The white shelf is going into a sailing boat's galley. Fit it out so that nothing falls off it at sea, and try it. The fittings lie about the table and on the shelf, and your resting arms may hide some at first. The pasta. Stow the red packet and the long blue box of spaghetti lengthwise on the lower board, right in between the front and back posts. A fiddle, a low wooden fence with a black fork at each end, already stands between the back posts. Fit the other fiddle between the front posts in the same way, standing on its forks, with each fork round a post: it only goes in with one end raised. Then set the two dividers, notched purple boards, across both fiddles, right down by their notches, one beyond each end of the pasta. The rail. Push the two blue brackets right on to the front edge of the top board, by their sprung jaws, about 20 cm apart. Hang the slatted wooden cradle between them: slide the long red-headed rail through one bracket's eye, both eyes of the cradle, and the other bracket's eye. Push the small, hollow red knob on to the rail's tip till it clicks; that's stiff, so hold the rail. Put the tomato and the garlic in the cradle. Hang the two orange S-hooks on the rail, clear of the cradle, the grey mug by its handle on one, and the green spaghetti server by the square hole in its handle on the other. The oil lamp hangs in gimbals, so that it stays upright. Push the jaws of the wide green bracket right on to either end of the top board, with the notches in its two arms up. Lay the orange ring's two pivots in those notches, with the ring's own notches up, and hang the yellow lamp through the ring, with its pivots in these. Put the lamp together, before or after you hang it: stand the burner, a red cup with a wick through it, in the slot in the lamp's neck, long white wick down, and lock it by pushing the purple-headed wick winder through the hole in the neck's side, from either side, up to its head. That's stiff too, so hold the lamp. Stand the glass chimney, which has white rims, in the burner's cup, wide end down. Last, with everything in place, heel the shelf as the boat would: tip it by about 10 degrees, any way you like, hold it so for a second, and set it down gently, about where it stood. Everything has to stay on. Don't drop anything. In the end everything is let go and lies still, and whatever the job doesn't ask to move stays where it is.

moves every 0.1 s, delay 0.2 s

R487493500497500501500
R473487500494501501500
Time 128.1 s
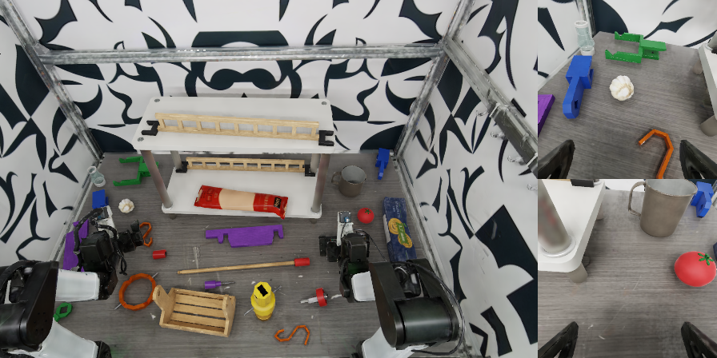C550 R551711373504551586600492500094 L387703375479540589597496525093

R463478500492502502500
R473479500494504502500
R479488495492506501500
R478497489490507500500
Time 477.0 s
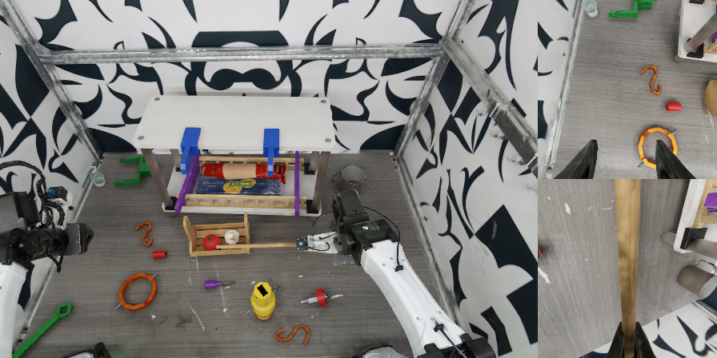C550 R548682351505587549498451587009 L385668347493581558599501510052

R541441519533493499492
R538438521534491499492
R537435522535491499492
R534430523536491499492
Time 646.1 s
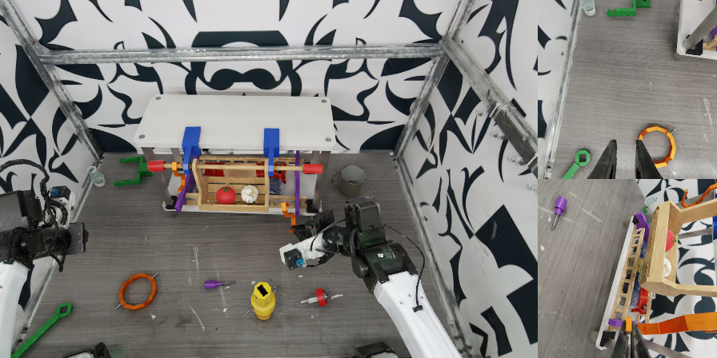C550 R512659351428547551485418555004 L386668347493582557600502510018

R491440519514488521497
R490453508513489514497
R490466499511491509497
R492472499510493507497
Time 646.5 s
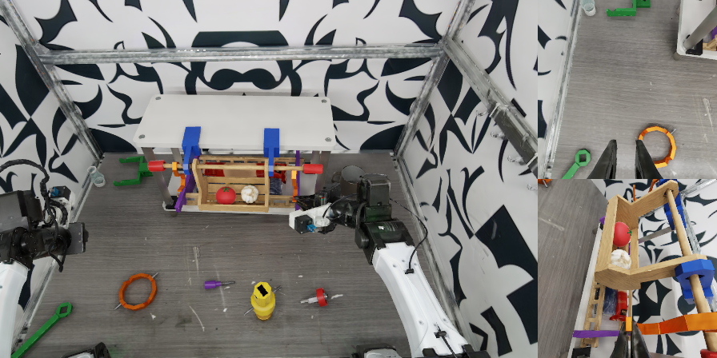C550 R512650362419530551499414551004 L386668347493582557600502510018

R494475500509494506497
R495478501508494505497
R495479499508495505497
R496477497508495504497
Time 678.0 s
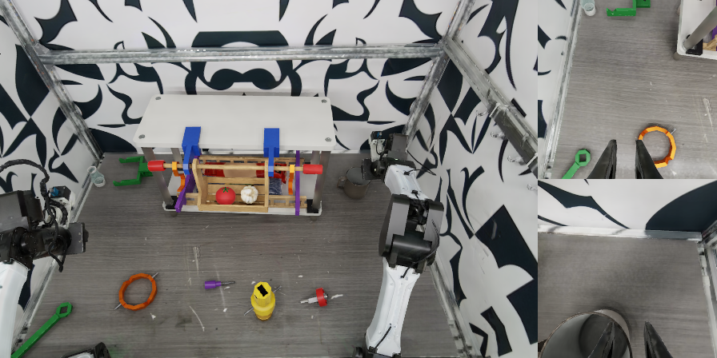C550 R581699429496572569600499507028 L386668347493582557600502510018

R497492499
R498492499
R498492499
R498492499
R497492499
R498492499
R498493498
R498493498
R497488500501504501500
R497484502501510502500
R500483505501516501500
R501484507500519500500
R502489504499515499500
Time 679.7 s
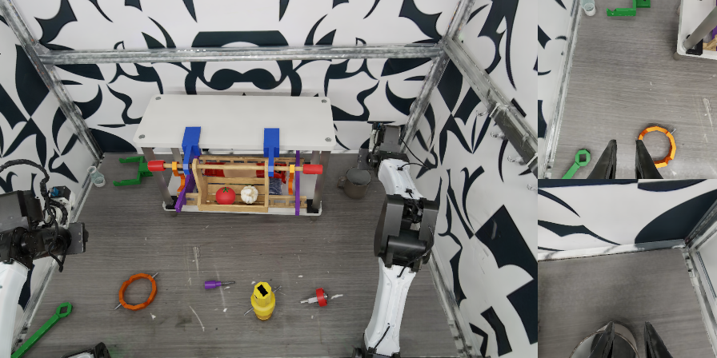C550 R580692432509569572599500487028 L386668347493582557600502510018

R503518501497516500500
R503520500497513500500
R503521499496509500500
R504522499496505499500
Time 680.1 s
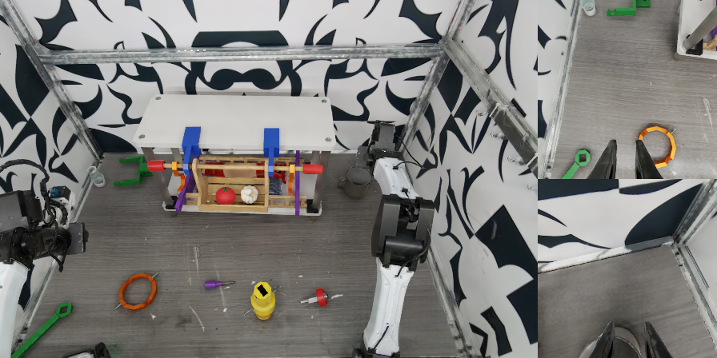C550 R580691433518568571597501475028 L386668347493582557600502510018

R505522499496504499500
R504522499495503499500
R503522499495502499500
R503522499495502499500
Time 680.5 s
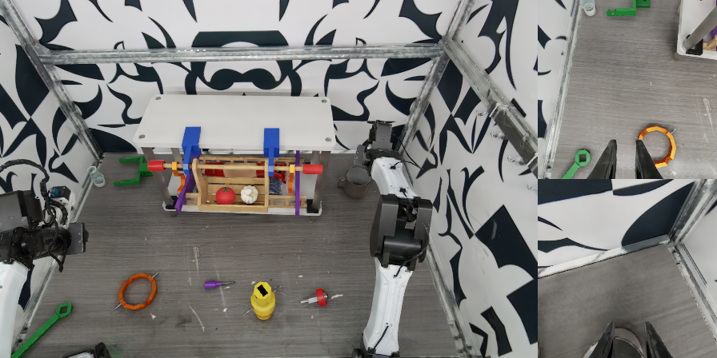C550 R580691433520568570596501472028 L386668347493582557600502510018

R502522499495502499500
R503522499495502499500
R502522499495502499500
R502522498495501499500
R502522498495501499500
R502523498495501499500
R500500500500500500500
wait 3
R501507500498500500500
R501518499496501499500
R502523498495501499500
R502524498495501499500
R502523498495501499500
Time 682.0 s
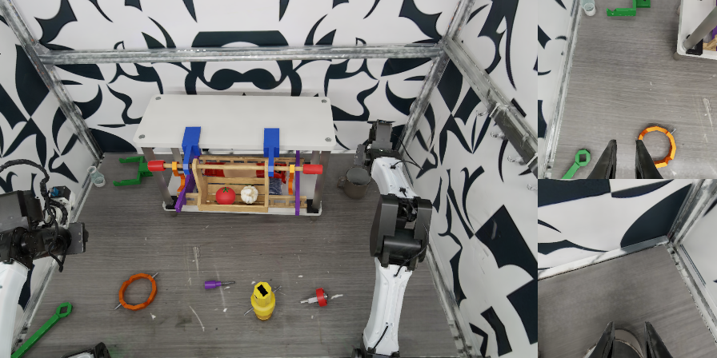C550 R581691433520568571596501471028 L386668347493582557600502510018

R502523498495501499500
R502523498495501499500
R502523498495501499500
R502523498495501499500
R501521498495501499500
R501514498497501500500
R500506498
R499501499
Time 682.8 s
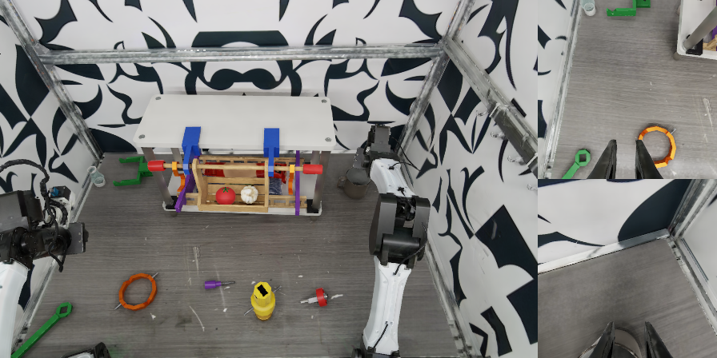C550 R581696433521570568596500470028 L386668347493582557600502510018

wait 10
R498498496500495500500
R495495493500491500500
R491493494500486500500
R489483499503483500500
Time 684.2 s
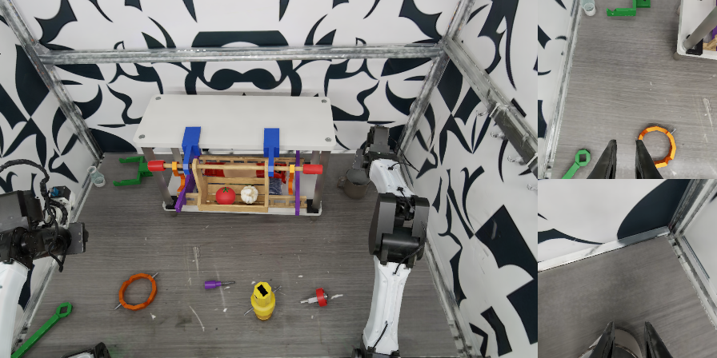C550 R581699432521572566596499471028 L386668347493582557600502510018

R490478500503485500500
R493481501503488500500
R494483502503490500500
R495485503503490500500
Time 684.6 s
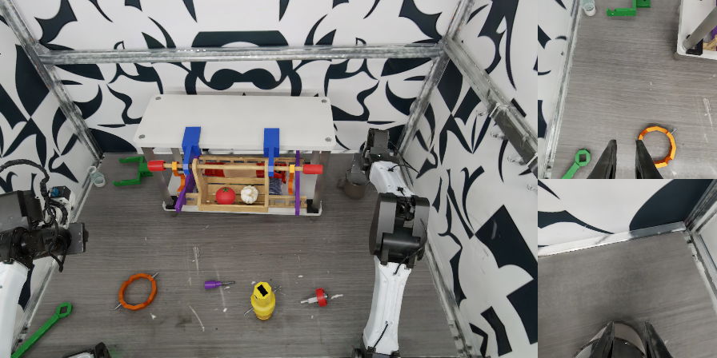C550 R578700432513573567598499483028 L386668347493582557600502510018

R495487504503490500500
R495488505503491500500
R498488505503493500500
R500488505503495500500
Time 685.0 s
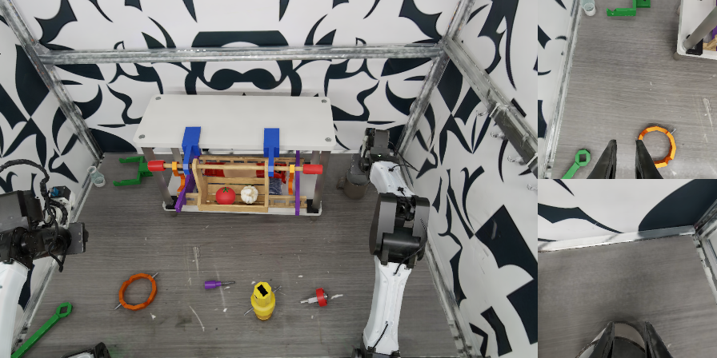C550 R576700432508573568599498490028 L386668347493582557600502510018

R501490504502496500500
R501492503502497501500
R501493502502497501500
R502494502502497501500
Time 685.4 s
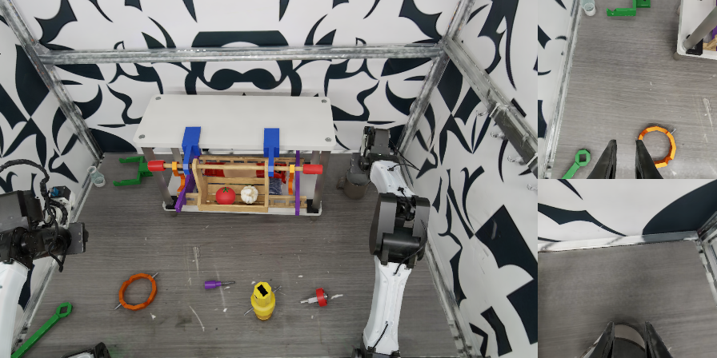C550 R575698433507572569600498492028 L386668347493582557600502510018

R502494502501497501500
R502494502
R502494502
R503494502
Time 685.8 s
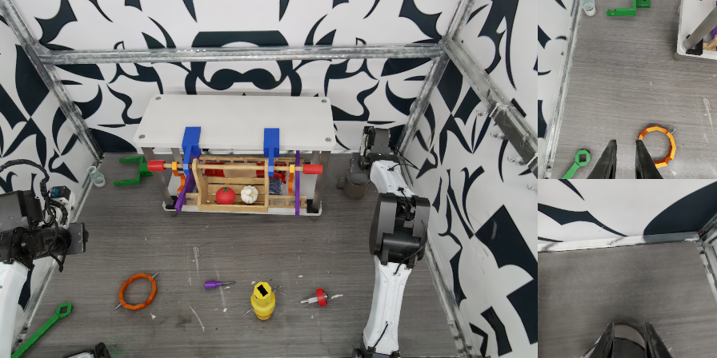C550 R575698433506572569600498492028 L386668347493582557600502510018

R503495502
R503495502
R503495502
R503495502
R503495502
R503481502
R502467501
R506474487501495500500
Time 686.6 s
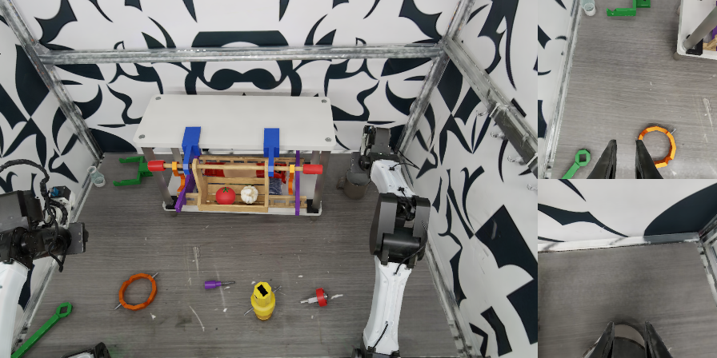C550 R575697433506572569600499493028 L386668347493582557600502510018

R509491471500491500500
R512504460498489500500
R511494469501490499500
R506483481507490498500
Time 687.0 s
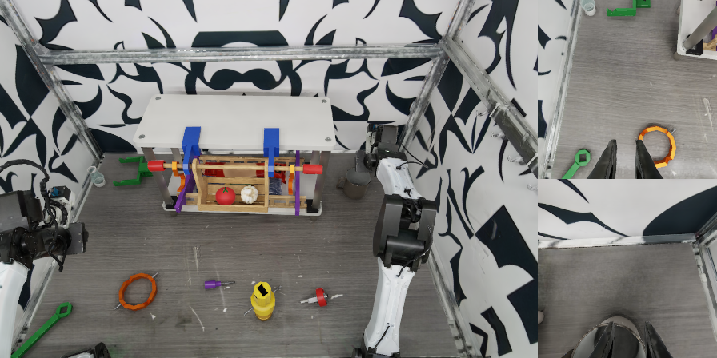C550 R579698426501576565600500498028 L386668347493582557600502510018

R499479487509490498500
R497482487508491499500
R497484490508492500500
R500484492507494500500
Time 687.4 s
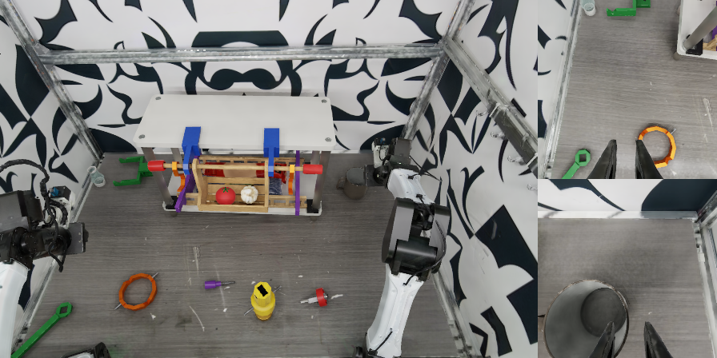C550 R581699419497576565600500505028 L386668347493582557600502510018

R500485492507495499500
R499483494507495499500
R499485492506495499500
R500486492505496500500
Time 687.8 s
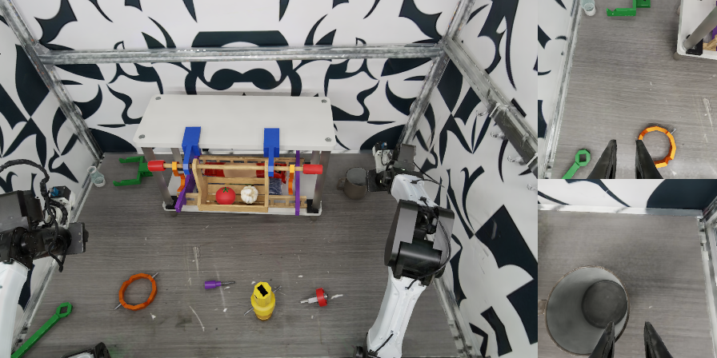C550 R582700416494574567600500509028 L386668347493582557600502510018

R500487492505496500500
R499487494504497500500
R498487495504498499500
R498488497503498499500
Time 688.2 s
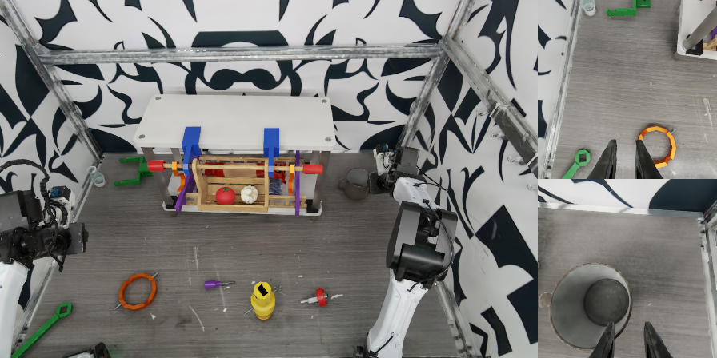C550 R582700415492573568599500512028 L386668347493582557600502510018

R498488496503499499500
R498488497503499500500
R498488497503499500500
R498488497503499500500
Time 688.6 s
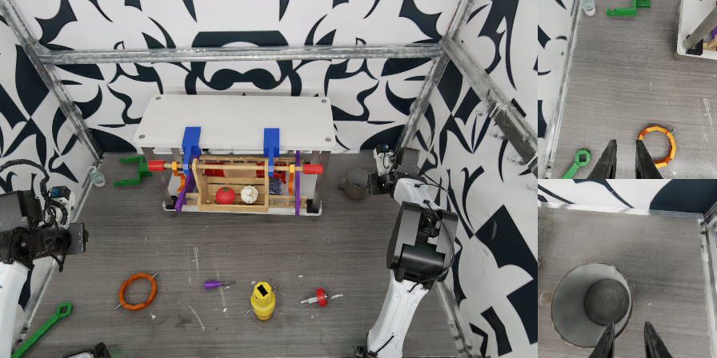C550 R582700415492573568599500512028 L386668347493582557600502510018

R498488497503499500500
R498488497503499500500
R498488497503499500500
R499488498503499500500
R499490500
R500494501
R500498500
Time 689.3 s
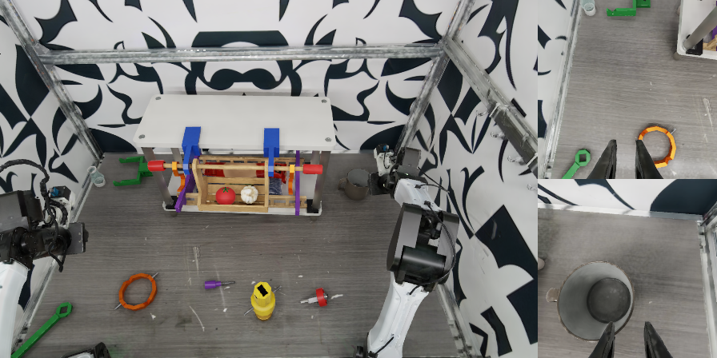C550 R582697414491572569599500513028 L386668347493582557600502510018

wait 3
R500498501
R503496504501503499500
R506495508501506499500
R507502512501508499500
R508508517501511499500
R507512520501510499500
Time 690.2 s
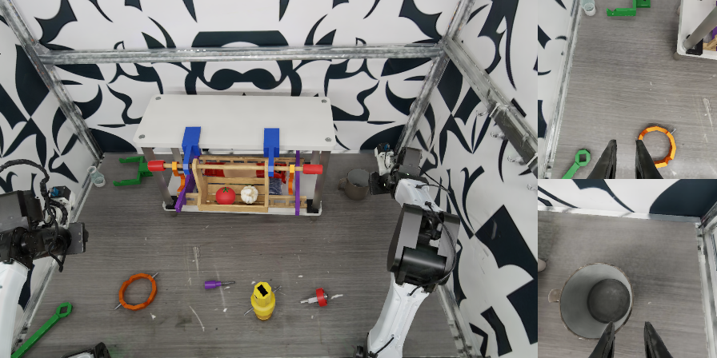C550 R582697414492572569599500511028 L386668347493582557600502510018

R505519521500508499500
R502524520499506500500
R501525518498504500500
R501522517499504500500
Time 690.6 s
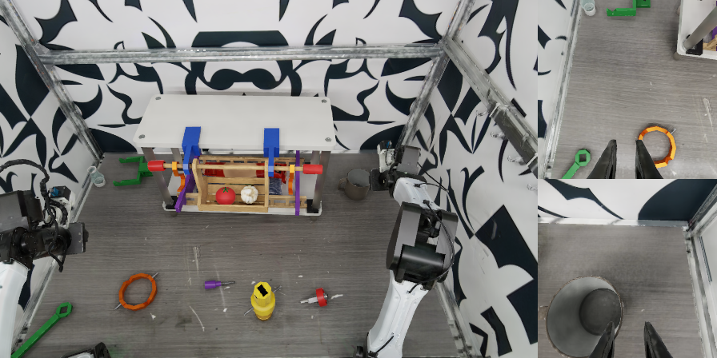C550 R584699418497570571600499505028 L386668347493582557600502510018

R501518517500503499500
R500517515
R497517510498500499500
R496517504498498500500
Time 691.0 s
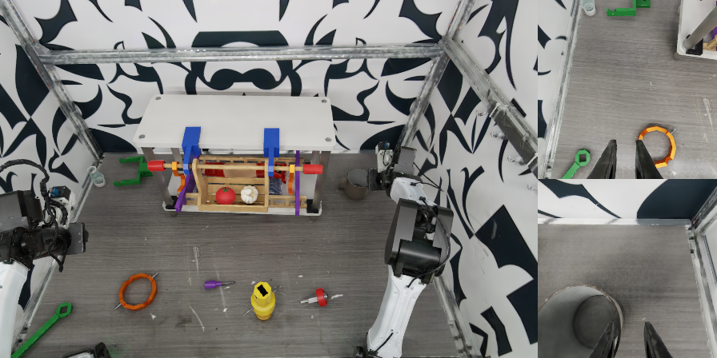C550 R584701421498570572600499504028 L386668347493582557600502510018

R494517500497497500500
R493517499497496500500
R493518499497496500500
R495517499497497501500
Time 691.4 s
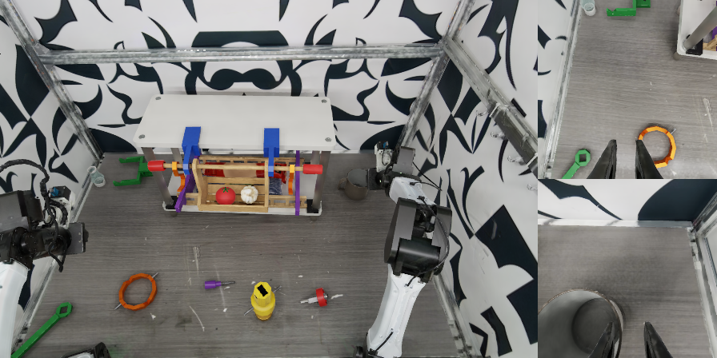C550 R584701421497569572600499505028 L386668347493582557600502510018

R495517500497498501500
R496516500497499501500
R495516500497499501500
R496517500497499501500
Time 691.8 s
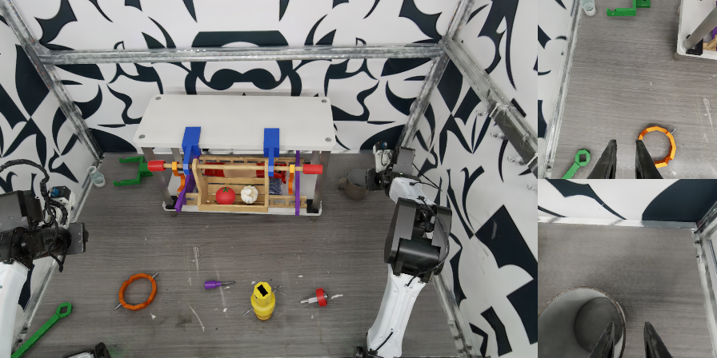C550 R583702421496569572600499507028 L386668347493582557600502510018

R496517500497499501500
R496517500497500500500
R496517500497500500500
R497516500497500500500
R498516500497500500500
R498516500497500500500
R498515500497500500500
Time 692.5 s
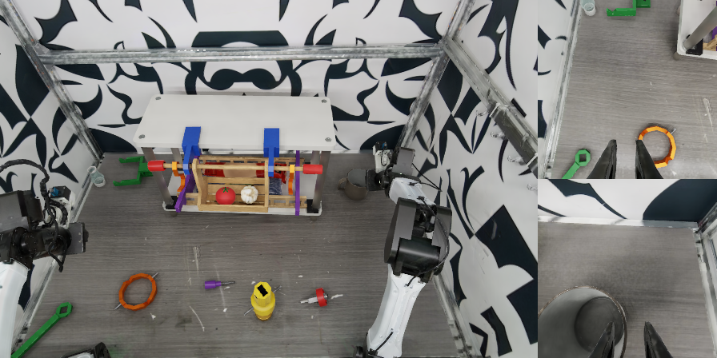C550 R583702421495569572600499508028 L386668347493582557600502510018

R497515500497500500500
R497516500497500500500
R497516500497500500500
R498515500497500500500
R498516500497500500500
R498515500497500500500
R498515500497500500500
R498516500497500500500
R497515500497500500500
R497516500497500500500
R497515500497500500500
R498516500497500500500
R498516500497500500500
R498516500497500500500
R497515500497500500500
R497515500497500500500
R498515500497500500500
R498515500497500500500
R498515500497500500500
R498515500497500500500
R498515500497500500500
R498515500497500500500
R499514499497500501500
R499513497496501501500
R500512496496501501500
R500512496496501501500
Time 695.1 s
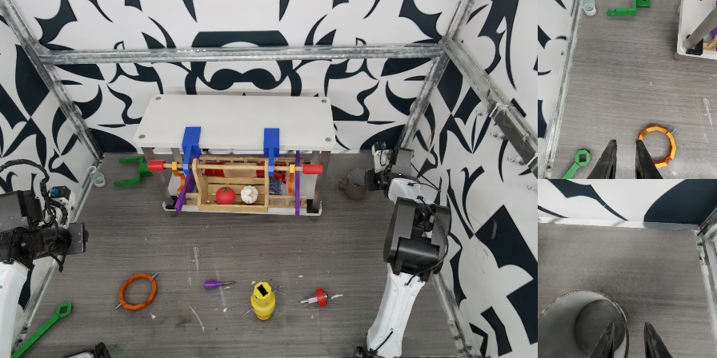C550 R582703422495568573600499508028 L386668347493582557600502510018

R500512496496501501500
R500512496496501500500
R500512496496501500500
R500512496496501500500
R500512496496501501500
R501512496496501501500
R501511496496501501500
R501511495496501500500
R501510495496501500500
R501510495496501501500
R501510495496501501500
R501510495496501501500
R501510495496501500500
R501510495496501500500
R501510496496501500500
R501510496496501501500
R501510495496501501500
R501510495496501500500
R501510496496501500472
R501510495496501500472
R500509495496501501490
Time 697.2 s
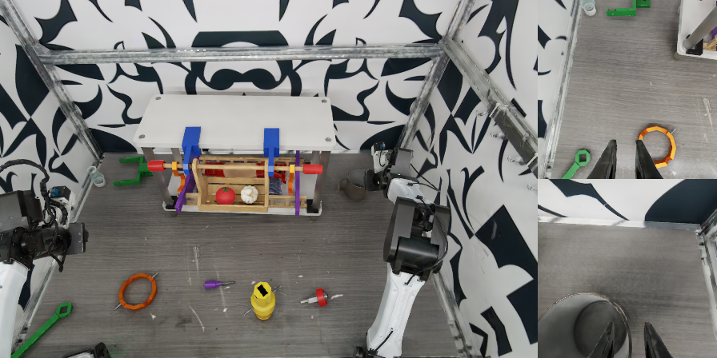C550 R582703422495569573600499508011 L386668347493582557600502510018

R501509495496501501490
R501509495496501501490
R501509495496501500490
R501509495496501500490
R501509495496501500490
R501509495496501501490
R501510495496501501490
R501509495496501501490
R501509495496501500490
R501509495496501500490
R501509495496501500490
R501509495496501501490
R501509495496501501490
R500509495496501501490
R500509495496501501490
R500504498498500500520
R500500500500500500520
R500500500500500500516
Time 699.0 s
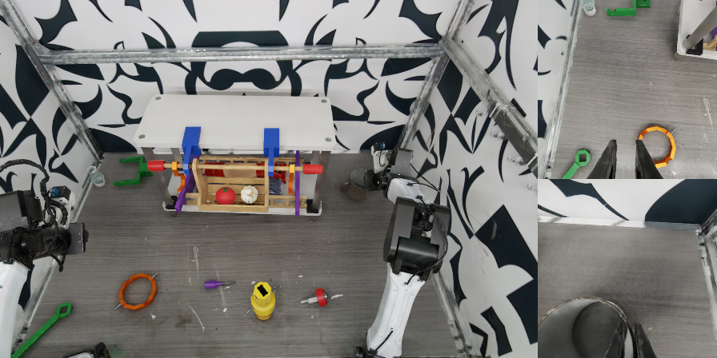C550 R582703422495569573600499508013 L386668347493582557600502510018

R500498500
R500497501
R500496501
R500496501
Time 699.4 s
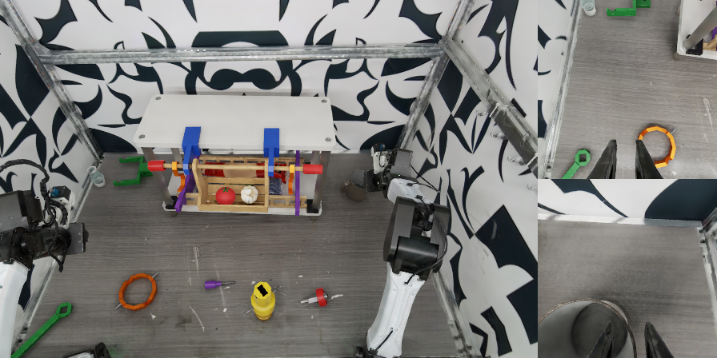C550 R582704422495569572600499508029 L386668347493582557600502510018

R500496501
R500496501
R500496501
R500496501
R500497501
R500497501
R499497501
R500497501
R500484496
R501472492
R502462488501497499508
R503450487503494499508
R504448489505487498525
R506451492507481498521
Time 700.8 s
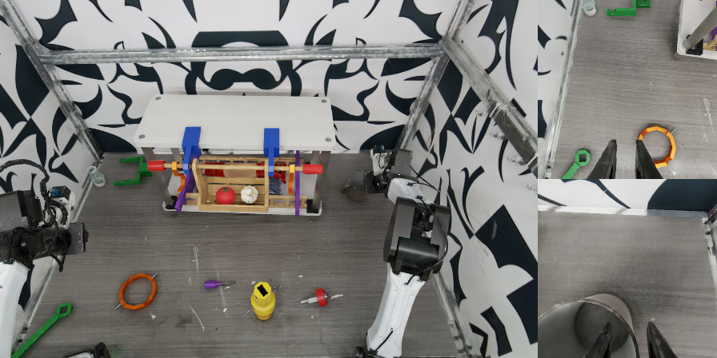C550 R581704418493573568600500510037 L386668347493582557600502510018

R504460492506476499517
R499468491505472500508
R494476490504470500518
R491486489502469501514
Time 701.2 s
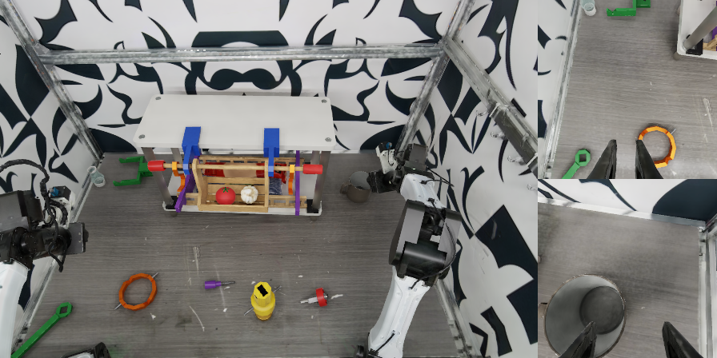C550 R585696415483573567597498526064 L386668347493582557600502510018

R488499487499470502517
R488503486498471503510
R488500487499478504505
R489496488501479504506
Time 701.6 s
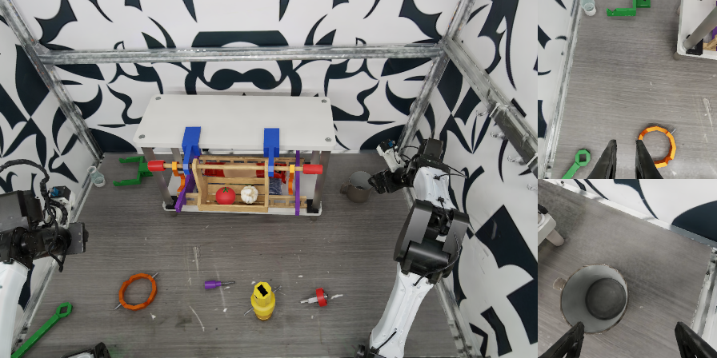C550 R585696414467574559586498551088 L386668347493582557600502510018

R489495488501480504506
R491493492502483504500
R491496492502483504500
R490497491502482504500
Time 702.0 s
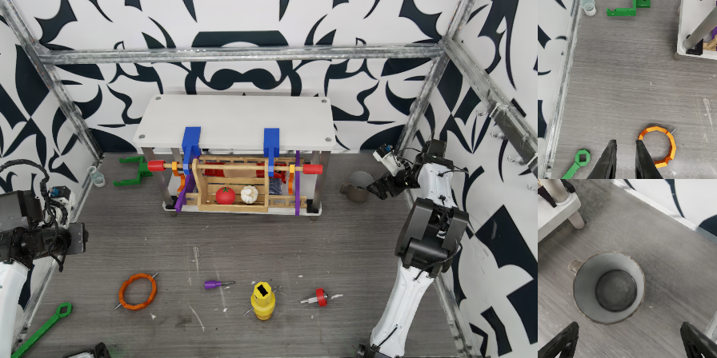C550 R584698412457575551576499565093 L386668347493582557600502510018

R492495493503486504500
R493493493502490504500
R494491494502494505500
R496489497502497505500
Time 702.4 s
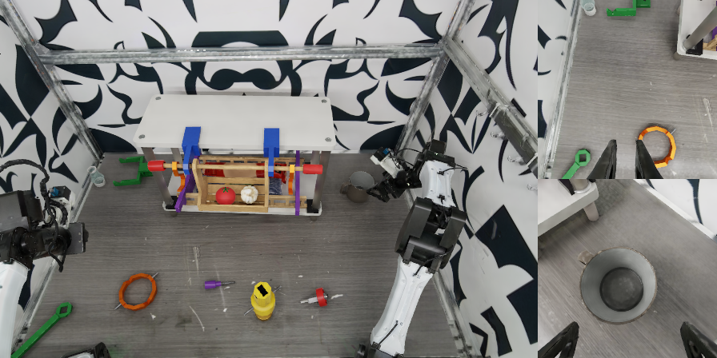C550 R582700410451575545567499574093 L386668347493582557600502510018

R497489498502498505500
R497490498502499505500
R498490499502499505500
R498490499502499505500
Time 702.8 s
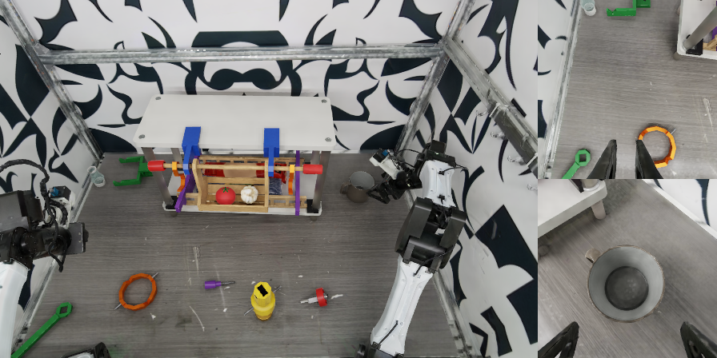C550 R582699410450575544565499576093 L386668347493582557600502510018

R498490499502499505500
R498490500503499505500
R498490500503499505500
R497490500503499505500
R498490500502499504500
R498490500502499504500
R498490500502499504500
R498491500502500504500
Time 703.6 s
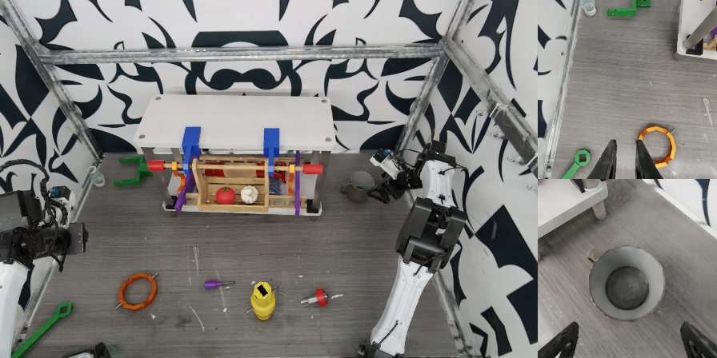C550 R582699410450575544565499576093 L386668347493582557600502510018

R498491499502500505500
R498492499502500504500
R498493499502500504500
R498493499502499503500
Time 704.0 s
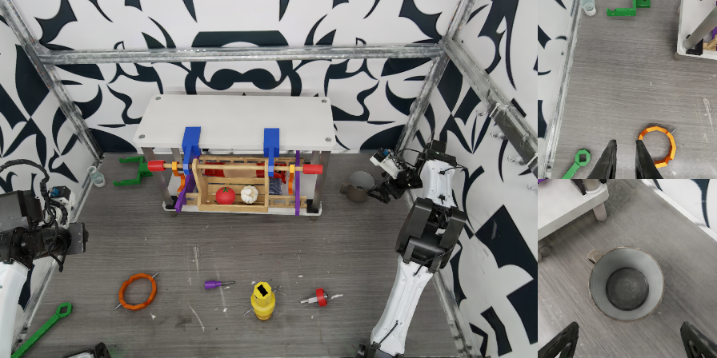C550 R582699410449574544565499576093 L386668347493582557600502510018

R498493499502499503500
R498493499502500503500
R498493500502500503500
R498493499502500503500
R498493499502500503500
R498493499502500503500
R498493500502500503500
R498493500502500503500
R498493500502500503500
R498493500502500503500
R498493500502500503500
R499493500502500503500
R499494499
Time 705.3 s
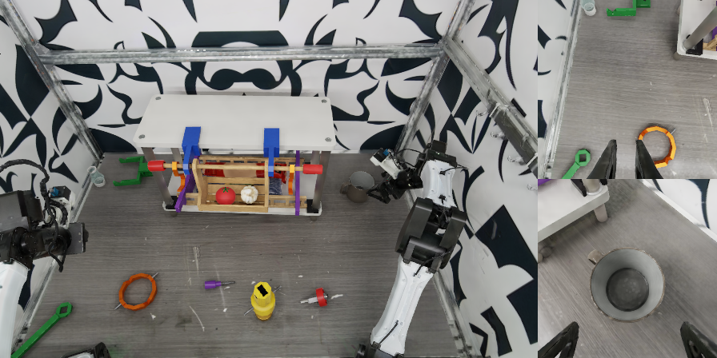C550 R582698410448573544565499576093 L386668347493582557599502510018

R499495499
R499496499
R499495500
R499494500
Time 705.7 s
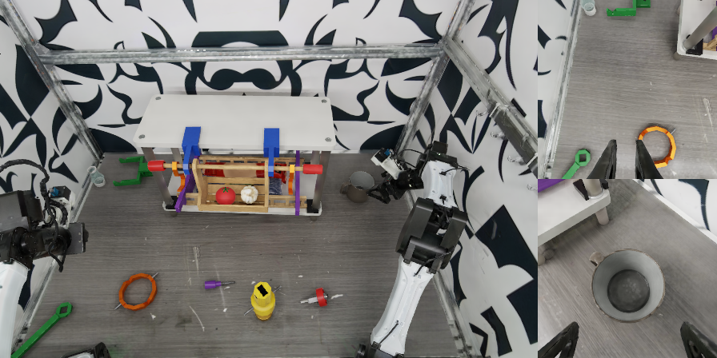C550 R582698409447572545565500576093 L386668347493582557599502510018

R500494500
R500494500
R499494500
R500494500
R500494500
R500494500
R500494500
R500494500
R500494500
R500495500
R500495500
R500495500
R501495502500502498500
R503495504501503497500
R498502508501505497500
R494509511501505496500
R491517512500505497500
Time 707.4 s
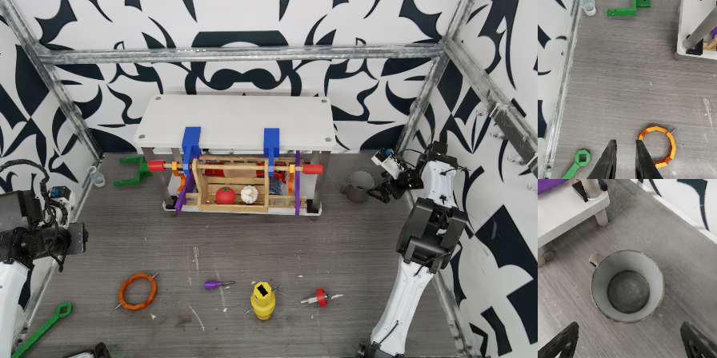C550 R582699410447571546566501575093 L386668347493582557599502510018

R489520515501504496500
R493513513501503496500
R495511512501502495500
R497509512502502495500
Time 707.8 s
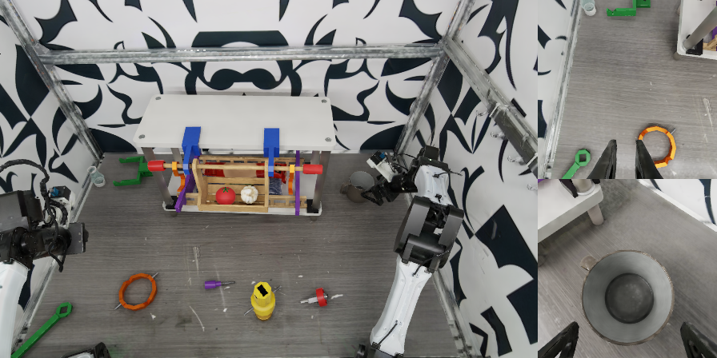C550 R578705412447571546569503573093 L386668347493582557599502510018

R495514512501502495500
R492518511500501496500
R493515509499501496500
R495517509499501496500
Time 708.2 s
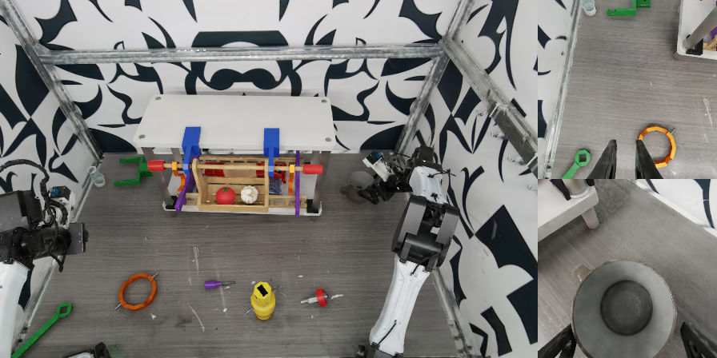C550 R576706415449571549569500572093 L386668347493582557599502510018

R497520507498501497500
R496523507497501497500
R497523506497501497500
R496517503498499498500
